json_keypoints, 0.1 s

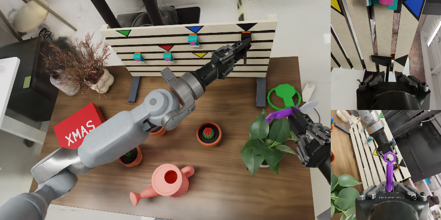R 384 -304 295, 87 41 -25, 41 -35 84, 16. L 596 -213 274, 69 -72 -7, 11 0 99, 25. Camera 162 -186 857, 36 28 -89, 11 -96 -26
{"right": {"points": [279.6, -354.2, 325.6, 377.1, -298.2, 280.0, 391.8, -310.8, 310.2]}, "left": {"points": [513.4, -126.6, 283.0, 598.1, -213.5, 296.7, 593.3, -213.5, 251.6]}}

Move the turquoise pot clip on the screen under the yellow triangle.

{"right": {"points": [291.5, -345.0, 318.1, 394.5, -293.2, 283.1, 402.5, -302.4, 299.0]}, "left": {"points": [493.1, -105.3, 284.4, 577.9, -192.1, 297.9, 573.0, -192.0, 252.8]}}
